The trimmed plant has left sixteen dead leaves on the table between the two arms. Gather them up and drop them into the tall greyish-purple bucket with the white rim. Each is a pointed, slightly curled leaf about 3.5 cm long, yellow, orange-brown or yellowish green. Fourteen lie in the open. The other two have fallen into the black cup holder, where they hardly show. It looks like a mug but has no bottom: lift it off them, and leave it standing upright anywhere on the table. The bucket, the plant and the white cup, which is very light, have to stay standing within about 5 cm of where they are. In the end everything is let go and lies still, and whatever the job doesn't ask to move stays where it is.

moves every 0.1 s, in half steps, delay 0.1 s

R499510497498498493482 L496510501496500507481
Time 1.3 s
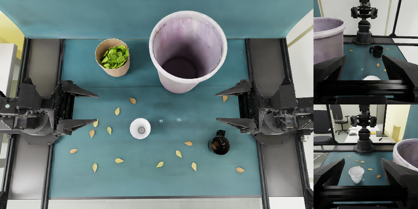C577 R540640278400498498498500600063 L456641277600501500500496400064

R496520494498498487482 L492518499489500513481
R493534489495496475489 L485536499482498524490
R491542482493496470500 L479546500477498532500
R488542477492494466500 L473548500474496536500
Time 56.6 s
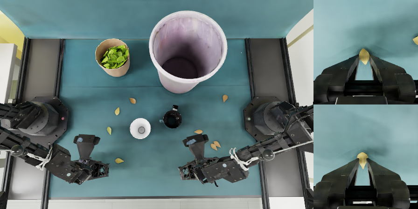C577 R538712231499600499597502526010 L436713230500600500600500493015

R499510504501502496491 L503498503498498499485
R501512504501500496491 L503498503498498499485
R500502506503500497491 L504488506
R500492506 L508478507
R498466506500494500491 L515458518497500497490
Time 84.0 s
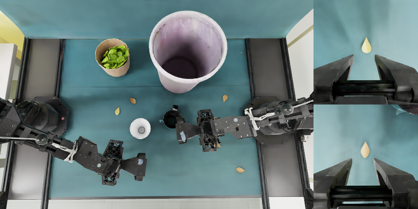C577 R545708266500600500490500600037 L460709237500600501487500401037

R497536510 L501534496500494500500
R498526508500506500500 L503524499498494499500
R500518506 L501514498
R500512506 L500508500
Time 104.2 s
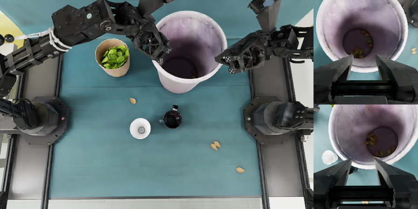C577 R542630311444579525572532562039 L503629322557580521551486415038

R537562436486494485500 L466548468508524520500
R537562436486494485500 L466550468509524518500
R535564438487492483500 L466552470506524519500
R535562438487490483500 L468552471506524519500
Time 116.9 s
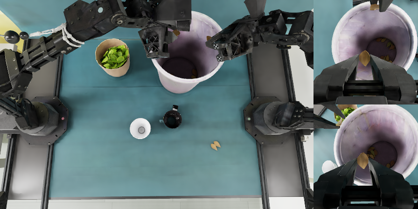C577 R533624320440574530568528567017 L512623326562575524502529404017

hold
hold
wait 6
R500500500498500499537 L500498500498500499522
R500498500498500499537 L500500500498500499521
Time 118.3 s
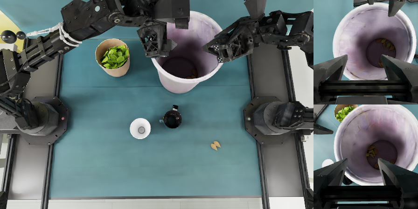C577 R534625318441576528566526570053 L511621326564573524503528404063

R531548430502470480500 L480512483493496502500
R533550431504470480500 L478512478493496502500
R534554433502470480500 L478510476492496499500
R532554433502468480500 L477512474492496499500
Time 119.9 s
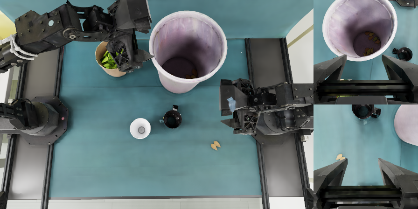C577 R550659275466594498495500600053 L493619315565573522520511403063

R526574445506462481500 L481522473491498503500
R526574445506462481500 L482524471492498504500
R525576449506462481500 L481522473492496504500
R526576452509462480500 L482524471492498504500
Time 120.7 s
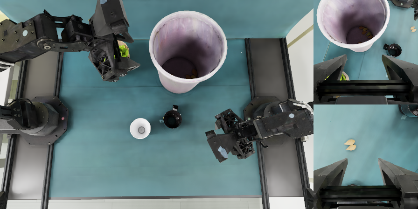C577 R555682258485599495450497586053 L485618308566572520527501404063

R522578471507472483500 L497526489496502505500
R522570478507478483500 L504528489498502508500
R519560485506482487500 L509528492499502508500
R519540494506488489500 L509526490498504508500
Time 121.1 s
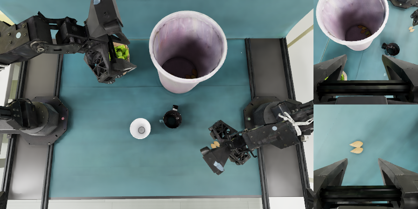C577 R557693253493600497437498578053 L483618307566572520528500404063

R518534497503490490500 L509526492500504506500
R517534499503492490500 L508526494500504506500
R515532499502494492500 L508524494500502506500
R517528499502494492500 L509520497
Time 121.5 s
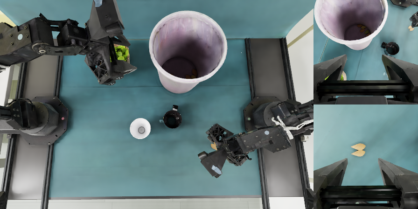C577 R557697252495600498434498575053 L484620306565573519527500404063

R516526501504494493500 L505512497
R516526501502494492500 L501506503
R518526502502494492500
R518526504502496492500
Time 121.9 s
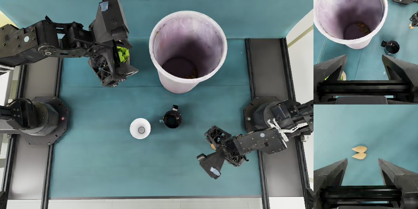C577 R557700252497600499431499573053 L484621306564574518527500404063

R518518504502498492500
R518514504502498494500
R516508503
R516508503
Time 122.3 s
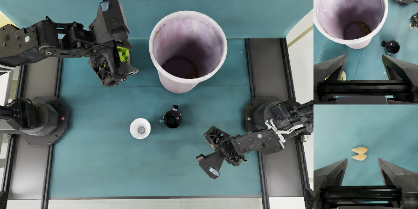C577 R557701252498600499431499572053 L484621306564574519527501404063

R518508504502498494500
R516508503
R514506502
R510504503
R504502501
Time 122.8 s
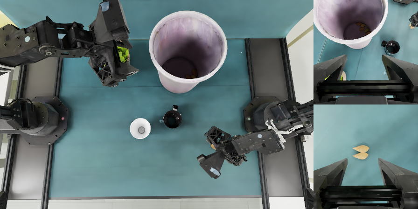C577 R559702252500600500430500572053 L484621306564574519527501404063

hold
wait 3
R499524496
R496546492
R498552493
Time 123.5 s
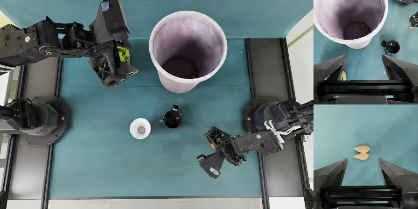C577 R559706252501600500430501572053 L484621306564574519527501404063

R498546493
R499532496
R499524497501504503500
R501514498
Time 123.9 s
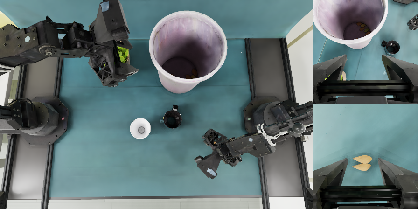C577 R559712251500600500430500572053 L484621306564574519527501404063

R501508498
R500502500500500500460
R498498499500500500460
R499500502500502500460
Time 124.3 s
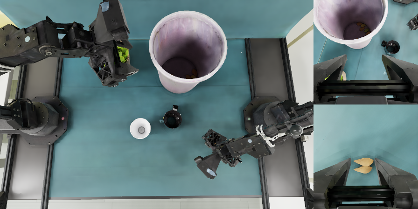C577 R559713250500600500431500572034 L484621306564574519527501404063

R497500501500500500467
R497500501500500500467
R497500501500500500467
R496488501
R497476501
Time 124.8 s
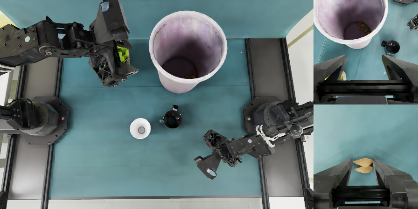C577 R560713251501600500431501572033 L484621306564574519527501404063

R493448502498502508490
R487422502493504515490
R482392509489508522490
R480374517488512525490
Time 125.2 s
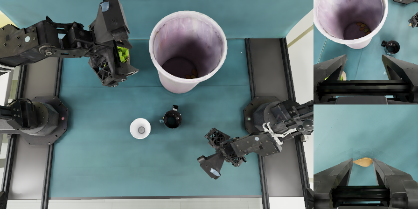C577 R560703252497600499431499572033 L484621306564574519527501404063

R476368528487516527490
R474368534489520528490
R471372545489524526490
R468374553492528525490
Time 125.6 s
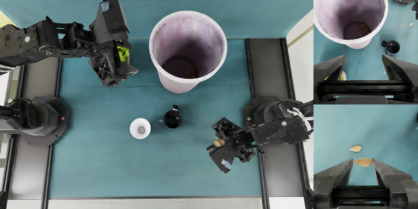C577 R557682257482598494439494579033 L484621306564574519527501404063

R464380564492532525490
R463382570494536525490
R461388580494538523490
R461392582497538522490
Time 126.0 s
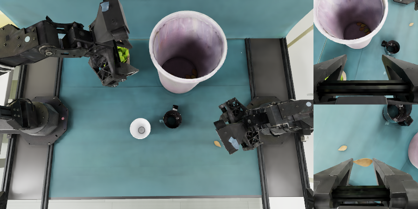C577 R552664269469595495458491590033 L484621306564574519527501404063

R458396591497540522490
R458402591500540521490
R454406597502538520490
R453410598503536518490
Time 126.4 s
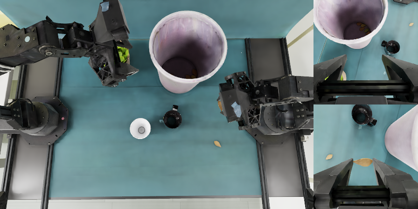C577 R545648285459591504481487597033 L484621306564574519527501404063

R452416602501536515490
R452416602501534515490
R458426591502528513490
R461436580503524511490
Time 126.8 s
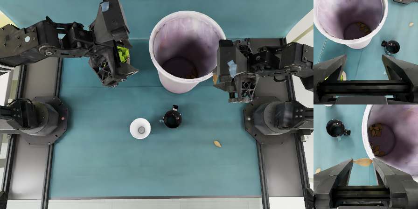C577 R538636303455588514502486599033 L484621306564574519527501404063

R466446565503518509490
R472452554503514509490
R479458546504512508490
R481462540502510507490
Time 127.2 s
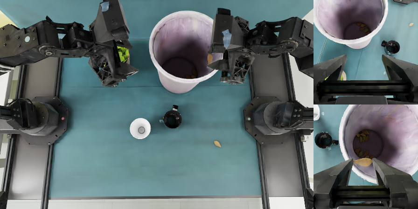C577 R533629312454587519511485598033 L484621306564574519527501404063

R483466534502508507490
R483468532502508507490
R489474520500506506490
R494480511501504504490
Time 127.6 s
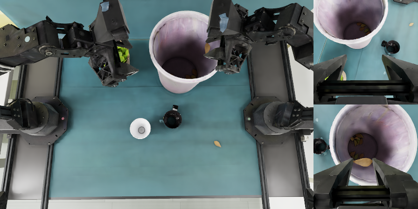C577 R531626317453586521515485598033 L484621306564574519527501404063

R496484505
R497486503
R497486503
R496486505
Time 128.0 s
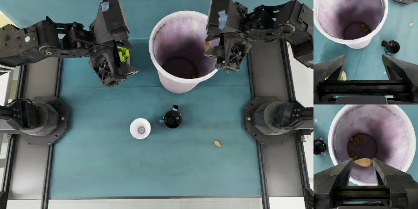C577 R531626317454586521516485598033 L484621306564574519527501404063

R497488503
R499494504
R500496500
hold
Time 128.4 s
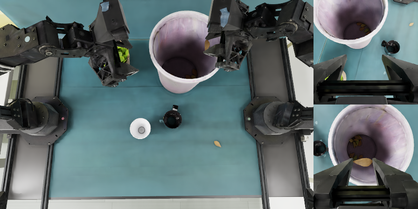C577 R531624318453585522516485597033 L484621306564574519527501404063

hold
hold
R500498500500500500514
R500496500502500501514
R506506487496504499512
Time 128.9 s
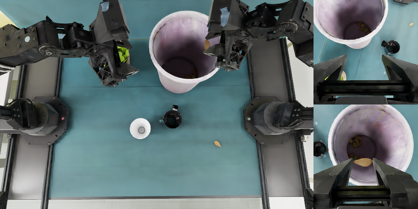C577 R531624318452585522517485597039 L484621306564574519527501404063

R512512477490508499500
R524530453481514494500
R533542437475518492500
R536552428474520489500
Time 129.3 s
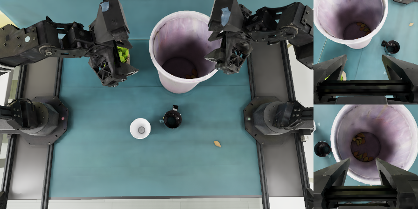C577 R533628313455588518527494596045 L484621306564574519527501404063

R535556430477520488500
R537558432477518486491
R538560435479518487491
R536562434481516488495
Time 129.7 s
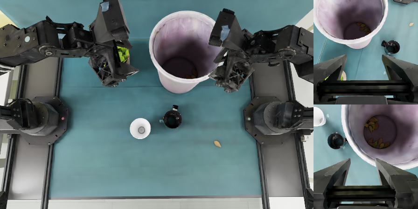C577 R539636302463592511541506591038 L484621306564574519527501404063

R536562434483516486500
R533564437486514485500
R532566439486512485500
R534568442488510486500
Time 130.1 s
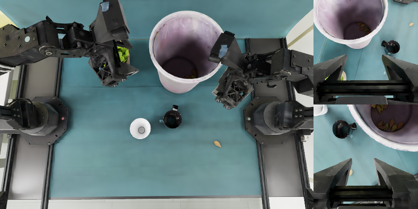C577 R544646291470595505552512585037 L484621306564574519527501404063

R536568442488510486500
R534568442490508484500
R533570443492508485500
R532570445494506486500
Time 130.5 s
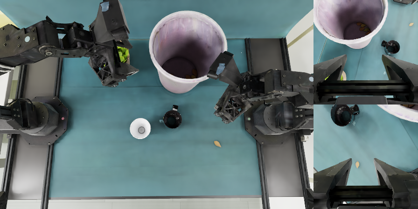C577 R548657282477597501560513579037 L484621306564574519527501404063

R534570448496504486500
R534572448497502484500
R534574448499502485500
R533574450499500485500
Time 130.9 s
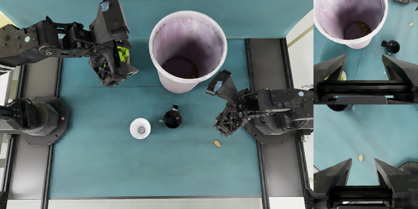C577 R552667273483599498565512575037 L484621306564574519527501404063

R532578452499498483500
R532580454501498484500
R534582454503498484500
R533580456502496486500
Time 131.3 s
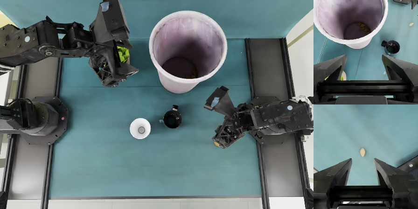C577 R556679264490599497567509574037 L484621306564574519527501404063

R533582458502496486500
R527558475503496490500
R526554479503496490500
R525554481505498491500
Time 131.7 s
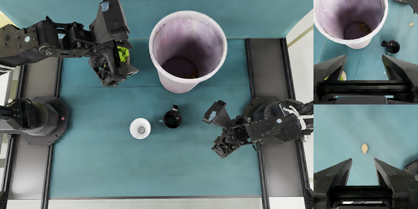C577 R559689258493600497567506574037 L484621306564574519527501404063

R525556481506496489500
R523540488505494491500
R520536496504496493500
R520536498504498493500
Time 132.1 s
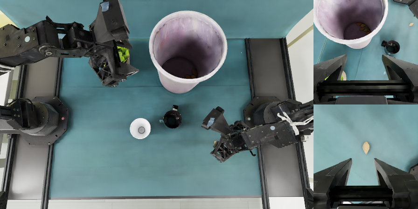C577 R560695255496600498567504574037 L484621306564574519527501404063

R520536496504498493500
R520532498502498492500
R519528500504498493500
R519528500504498493500
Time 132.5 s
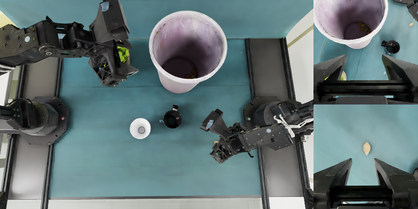C577 R560698254497600498567503574037 L484621306564574519527501404063

R519530500504496493500
R519528500504496495500
R520522502504498493500
R520516504504498493500
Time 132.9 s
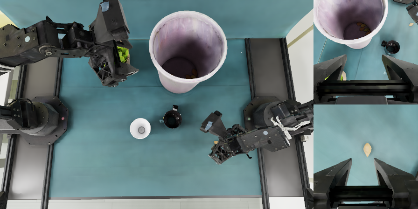C577 R561701253497600499568503574037 L484621306564574519527501404063

R517512506504498495500
R517510506504496495500
R517512506504496495500
R517510506502496494500
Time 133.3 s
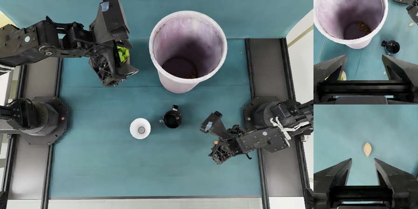C577 R561702253498600499568502573037 L484621306564574519527501404063

R513508504
R510506503
R506504502
hold
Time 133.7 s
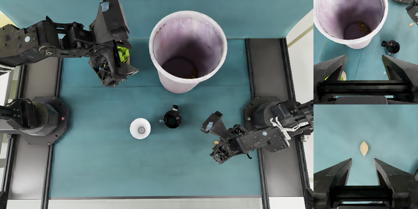C577 R563703253500600500567500574037 L484621306564574519527501404063

hold
hold
hold
R499524504
R498546506500498500500
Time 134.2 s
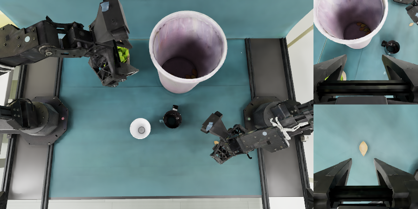C577 R563704254500600500567500575037 L484621306564574519527501404063

R496550507
R496542505
R496530505500500500500
R498524506
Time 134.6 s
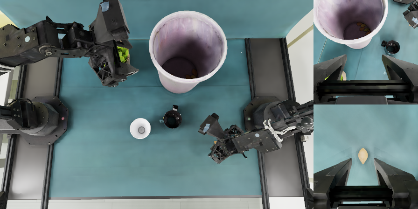C577 R563712254501600500565500576037 L484621306564574519527501404063

R496514505
R498508506
R498502506499502502462
R496500505499502502462
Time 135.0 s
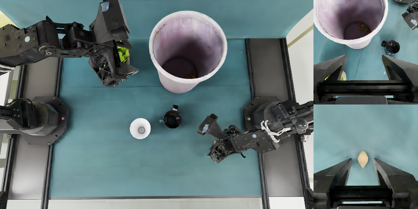C577 R563713254500600500564500577024 L484621306564574519527501404063

R496500505502502501476
R498500506502502501486
R498500506500502500486
R498500506500502500486
R498488506
R500476506
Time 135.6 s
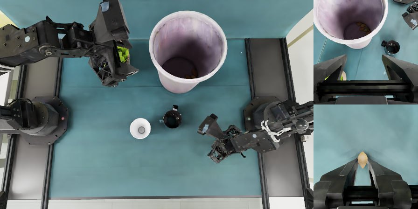C577 R563713254500600500564500577014 L484621306564574519527501404063

R494448506498498506490
R488422505496494511490
R482392511493492517490
R479372519491492520490
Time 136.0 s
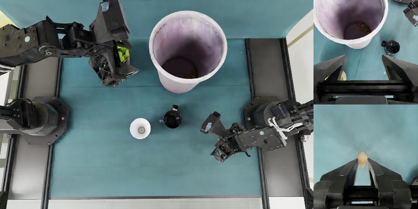C577 R564703256499600500561501579014 L484621306564574519527501404063

R477364531493498523490
R477364539493502523490
R474370553495508522490
R472372560496512524490
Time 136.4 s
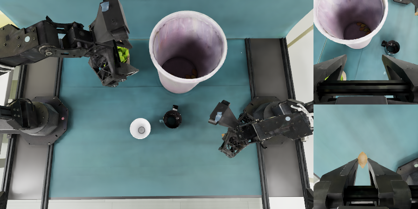C577 R562682262488599496559510580014 L484621306564574519527501404063

R469376570499516523490
R467380576501518523490
R464386585503520524490
R462390591505522525490
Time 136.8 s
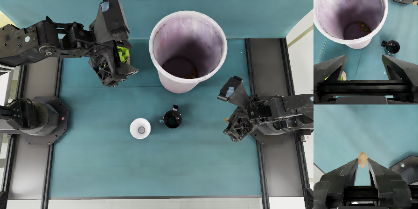C577 R558663275477597498565517574014 L484621306564574519527501404063

R458394596507524523490
R456398597509522524490
R451404600512520523490
R450408602512518521490
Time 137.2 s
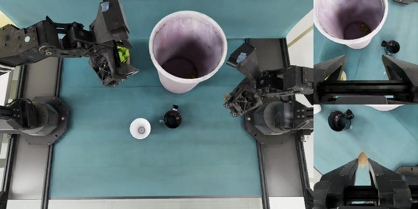C577 R551648291466594507572521566014 L484621306564574519527501404063

R446410602513514519490
R443412604515512518490
R443418591515506518490
R444426581514504515490
